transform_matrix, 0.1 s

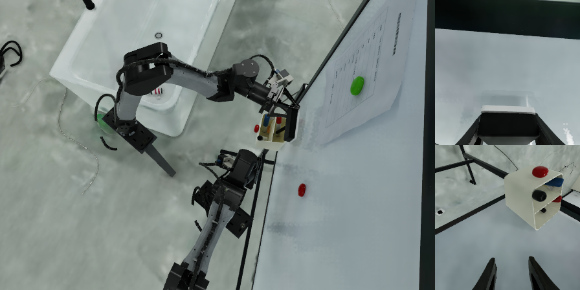R 189 -225 1042, 67 -9 -74, 71 35 61, 38. L 350 -209 1202, 21 -98 -7, 10 -4 99, 54. Camera -48 -246 1976, 21 18 -96, 64 -77 0
right matrix: -0.203 0.713 0.672 0.189 0.934 0.347 -0.085 -0.225 -0.294 0.610 -0.736 1.042; gripper: 0.038
left matrix: 0.972 0.105 0.210 0.350 0.215 -0.045 -0.976 -0.209 -0.093 0.993 -0.066 1.202; gripper: 0.054

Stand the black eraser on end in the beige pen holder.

right matrix: -0.204 0.712 0.672 0.189 0.934 0.348 -0.085 -0.225 -0.295 0.610 -0.736 1.042; gripper: 0.037
left matrix: 0.964 -0.179 0.196 0.337 0.179 -0.109 -0.978 -0.188 0.196 0.978 -0.073 1.223; gripper: 0.013
